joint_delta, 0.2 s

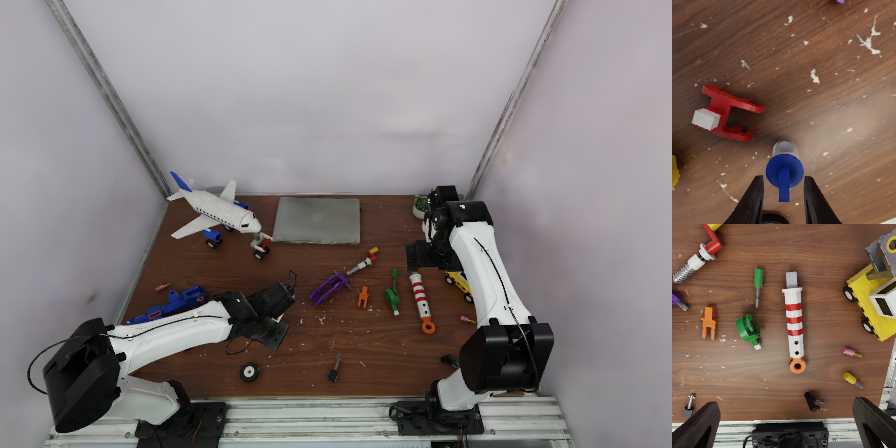R joints 1 89 89 -82 0 2, 295 -294 212, 15 -1 -99, 0 -100 1, 95. L joints -51 82 48 -43 -7 -21, 189 101 64, 24 -12 -96, -48 -88 -1, 31. Camera -120 -53 896, 63 -1 -78, -1 -100 1

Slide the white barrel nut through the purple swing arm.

L505515503500510508499
